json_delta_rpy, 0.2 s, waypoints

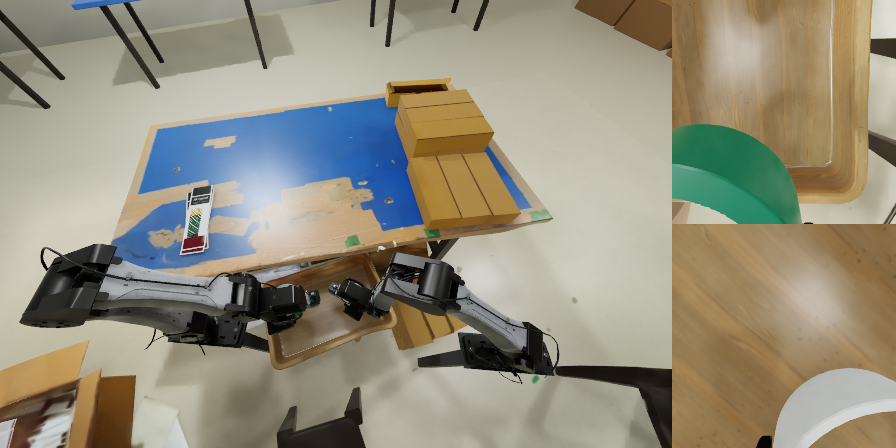R 148 8 -200, 16 37 -91, 91 -41 -1, 8. L 53 172 17, 9 -18 -98, -93 -37 -1, 13. Camera -71 -3 735, 52 8 -85, 8 -100 -5

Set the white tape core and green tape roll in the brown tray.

{"right": {"position": {"x": 3.8, "y": 9.2, "z": -0.4}, "rotation": {"roll": 2.5, "pitch": -1.2, "yaw": -1.0}, "grip": 0.00}, "left": {"position": {"x": -1.0, "y": -13.3, "z": -25.2}, "rotation": {"roll": -3.9, "pitch": -0.8, "yaw": 0.6}, "grip": 0.00}}
